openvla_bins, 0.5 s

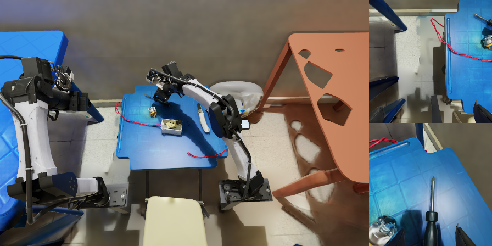R -136 -153 1030, -62 9 78, 40 -82 41, 50. L -396 -68 733, -2 4 100, 100 -2 2, 92. Camera 910, 1 -49 -87

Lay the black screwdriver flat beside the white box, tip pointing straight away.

130 150 162 113 137 123 138 128 128 128 128 128 128 255
